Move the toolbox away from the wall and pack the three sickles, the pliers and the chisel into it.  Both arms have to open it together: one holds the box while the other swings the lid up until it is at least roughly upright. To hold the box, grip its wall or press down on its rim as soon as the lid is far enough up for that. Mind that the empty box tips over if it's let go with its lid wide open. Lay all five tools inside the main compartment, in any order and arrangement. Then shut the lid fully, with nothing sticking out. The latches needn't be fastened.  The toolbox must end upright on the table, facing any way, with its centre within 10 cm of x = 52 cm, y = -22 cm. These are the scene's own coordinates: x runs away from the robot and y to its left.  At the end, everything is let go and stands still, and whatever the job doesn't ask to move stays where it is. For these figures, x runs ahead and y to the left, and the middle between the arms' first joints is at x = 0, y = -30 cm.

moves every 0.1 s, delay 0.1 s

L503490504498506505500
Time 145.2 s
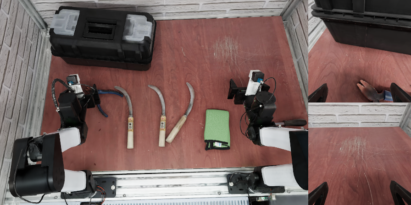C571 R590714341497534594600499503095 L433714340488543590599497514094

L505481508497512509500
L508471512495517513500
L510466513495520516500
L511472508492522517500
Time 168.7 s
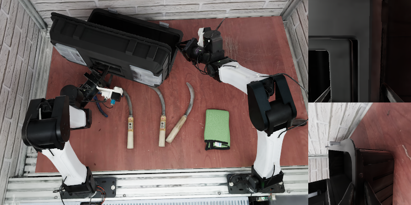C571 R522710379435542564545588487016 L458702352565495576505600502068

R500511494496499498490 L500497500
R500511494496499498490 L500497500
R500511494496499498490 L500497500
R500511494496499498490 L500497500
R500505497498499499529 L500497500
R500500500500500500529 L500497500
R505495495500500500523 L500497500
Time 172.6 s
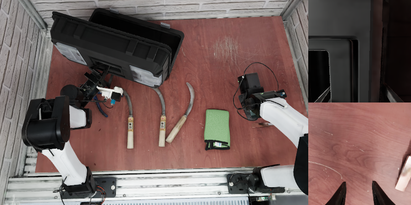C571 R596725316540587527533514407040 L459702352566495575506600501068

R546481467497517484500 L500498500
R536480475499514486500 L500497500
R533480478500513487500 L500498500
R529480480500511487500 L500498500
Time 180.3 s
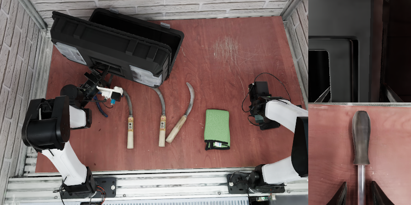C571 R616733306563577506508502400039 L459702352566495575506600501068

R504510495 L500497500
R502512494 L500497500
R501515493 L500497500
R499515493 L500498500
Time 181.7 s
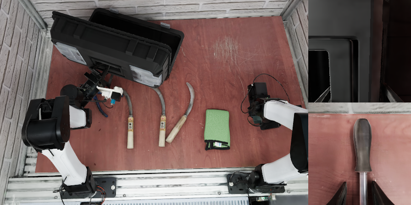C571 R619733307569572507507503400039 L459702352566495575506600501068

R494515491497500505461 L500497500
R493515492497500506483 L500497500
R493514492497500506490 L500498500
R493514492497500506490 L500498500
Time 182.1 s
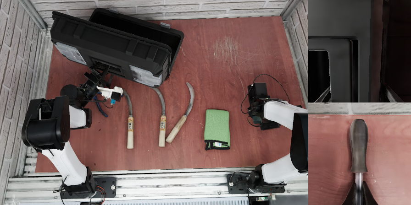C571 R619733307569572507507503400010 L459702352566495575506600501068

R493514492497500506490 L500497500
R493514492497500506490 L500497500
R493514492497500506490 L500497500
R493514492497500506490 L500498500
R493514492497500506490 L500497500
R493514492497500506490 L500497500
R493514492496500506490 L500498500
R493514492497500506490 L500497500
R493514493497500506490 L500497500
R494507494497500506490 L500497500
R495500495497500506490 L500498500
R495495496497500506490 L500497500
R495489495497500506490 L500497500
R490468503497496506490 L500497500
R486446512499492505490 L500498500
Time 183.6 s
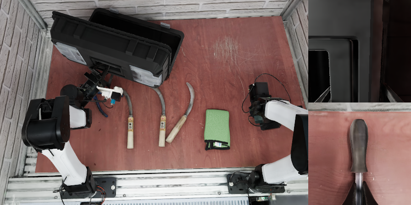C571 R617732306564576505507501400010 L459702352566495575506600501068

R479440529502484504490 L500498500
R472445536503479504490 L500497500
R473467527500479503490 L500497500
R479481518498483502490 L500498500
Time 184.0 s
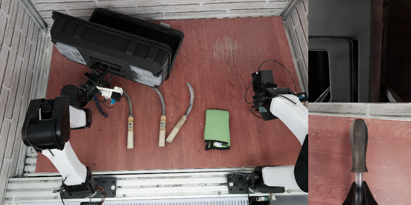C571 R610717316557580519522507403010 L459702352566495575506600501068

R486485513499488501490 L500498500
R489483514502490500490 L500498500
R491481516504492499490 L500497500
R492482516504493499490 L500497500
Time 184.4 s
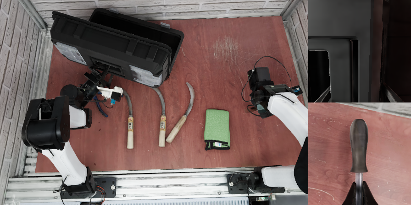C571 R606716316553582521531504405010 L459702352566495575506600501068

R493482516505493499490 L500497500
R493481517506494499490 L500497500
R492482516505494499490 L500497500
R494482514506495499490 L500498500
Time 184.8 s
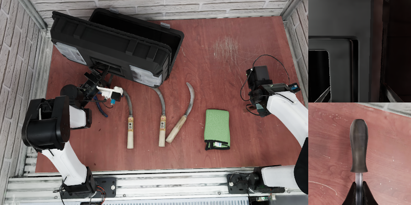C571 R604716318551583523536504407010 L459702352566495575506600501068

R496483513505496498490 L500497500
R498484510505497498490 L500497500
R499484510505498498490 L500497499
R499484510505498498490 L500497499
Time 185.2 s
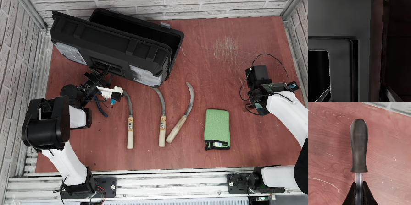C571 R604715318551583524537504407010 L459702352566495575506600501068

R499484510505498498490 L500497500
R499485509505498498490 L500498500
R501489506504499498490 L500497500
R502494503 L500497499
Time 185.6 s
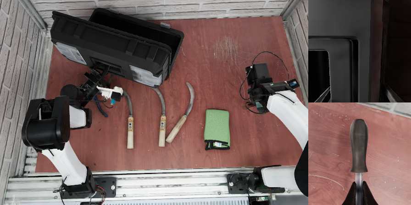C571 R603712321550582529539508408010 L459702352566495575506600501068

R503498501 L500498499
R502499501 L500497500
R502499501 L500497500
L500498499
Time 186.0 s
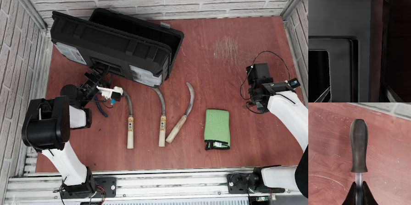C571 R603711321551581529539508408010 L459702352566495575506600501068

L500498499
L500497499
L500497499
L500497500
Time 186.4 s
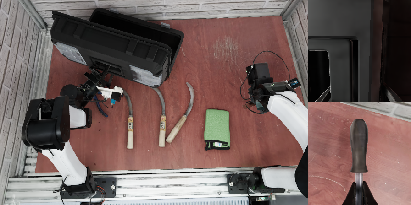C571 R603711321551581529539508408010 L459702352566495575506600501068

L500497500
R490496511502494502490 L500497500
R480491521504488503490 L500497500
R476489526505486504490 L500497500
R470488529506483505490 L500497500
R467489529505482506490 L500498499
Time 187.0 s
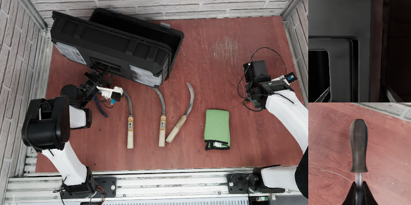C571 R598708327548579539549513414010 L459702352566495575506600501068

R469491526504483506490 L500498500
R468488528505482507490 L500497499
R467486529505481507490 L500497499
R466487529505481506490 L500497500
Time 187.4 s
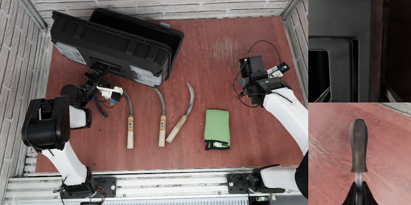C571 R591703334538578549562518423010 L459702352566495575506600501068

R461478535506478507490 L500498500
R457471541506475507490 L500497500
R453463547506472508490 L500497499
R450458549506470508490 L500498499
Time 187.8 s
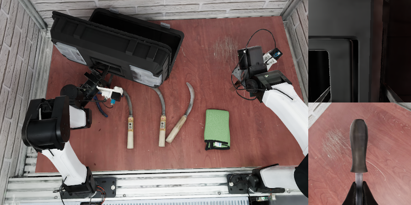C571 R581693344524575561575526439010 L459702352566495575506600501068

R451467541505471507490 L500497499
R454478533504473505490 L500498500
R458490524502476505490 L500497500
R456494525504476505490 L500497499
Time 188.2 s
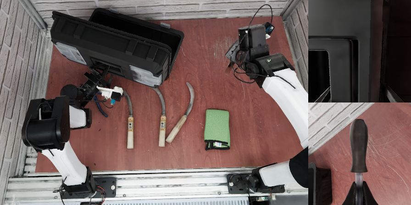C571 R570682355506571570585533459010 L459702352566495575506600501068

R453491527508476506490 L500498500
R457490525509478506490 L500497500
R453488527511478507490 L500498499
R451487530514477508490 L500498499
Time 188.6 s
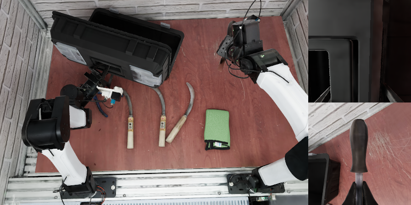C571 R562681360492569572590535476010 L459702352566495575506600501068

R455488527513480508490 L500497500
R452489527514479508490 L500497500
R450489527515477508490 L500497499
R455489525514479508490 L500498499
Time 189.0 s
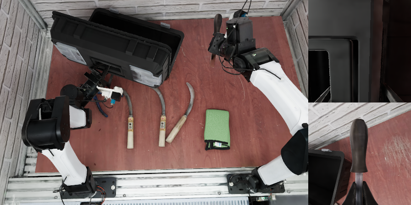C571 R552681365478563575591540493010 L459702352566495575506600501068

R451489525515478508490 L500498499
R448487525517477509490 L500497500
R453485523516479508490 L500497500
R450485522517478509490 L500497500
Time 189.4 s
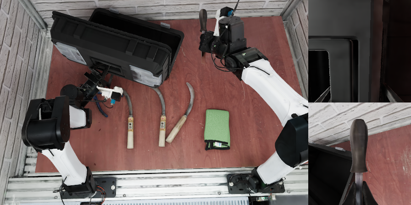C571 R541683371465555575590543511010 L459702352566495575506600501068

R448484523518477509490 L500497500
R453484520517479508490 L500497499
R450486519517477508490 L500497500
R448487518517476508490 L500497500
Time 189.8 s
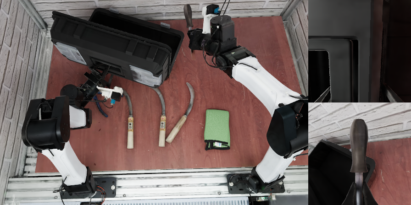C571 R531685376452547574585544528010 L459702352566495575506600501068

R452485517516477508490 L500497499
R449487515517476508490 L500497500
R448489513517475508490 L500497500
R452488511516477508490 L500497500
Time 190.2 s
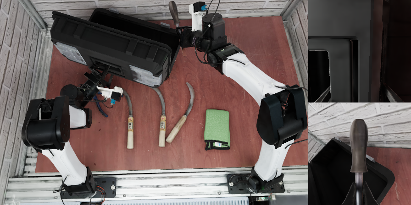C571 R520686382439538569578544545010 L459702352566495575506600501068

R451492510515476507490 L500498499
R449493509515475507490 L500497500
R452493509515476507490 L500497500
R450498506514475506490 L500497500
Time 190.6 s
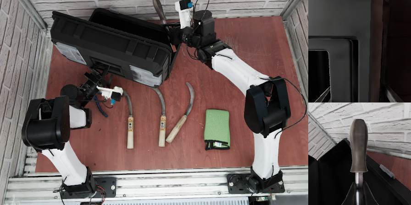C571 R508688388427530561568542561010 L459702352566495575506600501068

R450502503513475505490 L500497500
R449503503513475505490 L500497500
R451512499509476502490 L500498499
R454521495505477499490 L500498500
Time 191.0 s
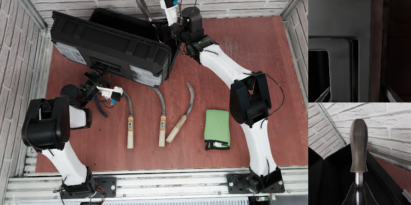C571 R495690393417522551555537575010 L459702352566495575506600501068

R457530492501478496490 L500497500
R468527490499482496490 L500497500
R481536483492488492490 L500498500
R492544477485494488490 L500498500
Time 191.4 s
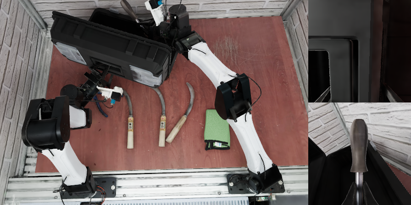C571 R485696394413526541548533581010 L459702352566495575506600501068

R501545476482498486490 L500497500
R506543476481502485490 L500497499
R510538477482503485490 L500497499
R513533477483504486490 L500498499
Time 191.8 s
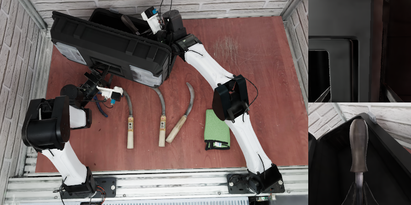C571 R488711387421548537558538572010 L459702352566495575506600501068

R513522480486504489490 L500497499
R512516482488504491490 L500497500
R507509484490503494490 L500497500
R503503487493501497490 L500497500
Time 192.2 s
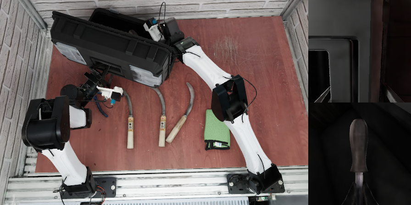C571 R494722382433566535569537562010 L459702352566495575506600501068

R500500489494500499490 L500497500
R497499491495500501490 L500497500
R496498493496500502490 L500498499
R495498494497499503490 L500497500
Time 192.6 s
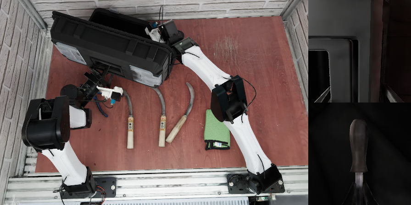C571 R496725380438571534573536558010 L459702352566495575506600501068

R494496495497498504490 L500497500
R492498495498498504490 L500498500
R491500496498498504490 L500497500
R490502497498497505490 L500497500
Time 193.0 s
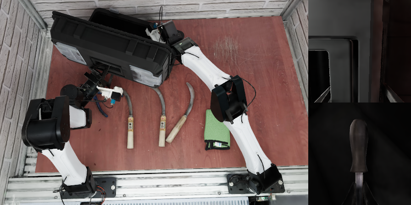C571 R496725380440573534575535556010 L459702352566495575506600501068

R490502497498497505490 L500497500
R490502497498497505490 L500497499
R491506496497497505490 L500497499
R492508495497497505517 L500497500
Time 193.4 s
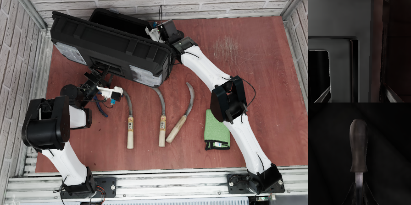C571 R496724380440572535575535557010 L459702352566495575506600501068

R491508495497497505517 L500497500
R491508495497497505515 L500497500
R492509494496497504500 L500497500
R494511493496497503500 L500498499
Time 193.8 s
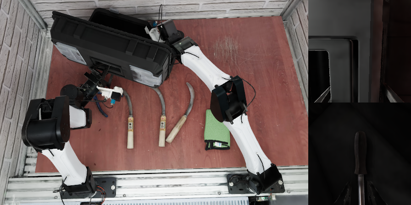C571 R495723380438570535573537557026 L459702352566495575506600501068

R497511495497498501500 L500497499
R499508496 L500497500
R500506498 L500497500
R501504499 L500498500
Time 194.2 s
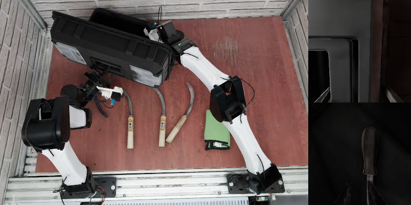C571 R493725379436570532571539558026 L459702352566495575506600501068

R502505499 L500497500
R502504499 L500497500
R502504499 L500498499
R501503499 L500497500
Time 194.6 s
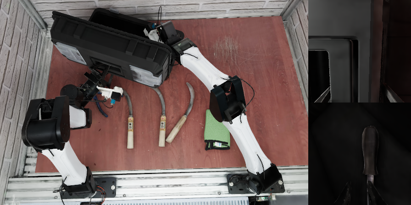C571 R493726379436570531572540558026 L459702352566495575506600501068

L500497500
L500497500
L500498499
R503491501501500501500 L500497500
R505483501 L500498500
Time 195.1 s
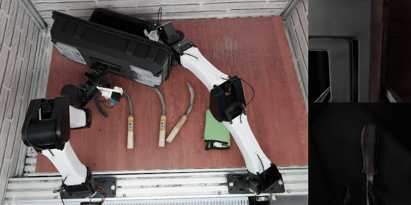C571 R494726379436571531572540557026 L459702352566495575506600501068

R504474503503500504500 L500498499
R503465506505501506500 L500497500
R501458509507501508500 L500497500
R498451512508501510500 L500497500
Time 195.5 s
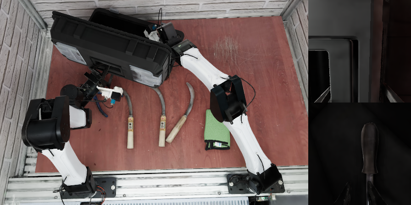C571 R493727378435569532571540558026 L459702352566495575506600501068

R494443517511501513473 L500497500
R492437521513501515473 L500497499
R490433523515502516490 L500497500
R490431525516502517500 L500497499
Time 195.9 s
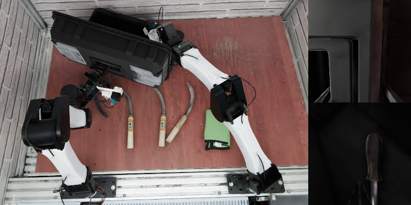C571 R490723381430562535568543559000 L459702352566495575506600501068

R490429527517502518500 L500497500
R490428527517502518500 L500498500
R490428528518502519500 L500497500
R490431528519503519500 L500497500
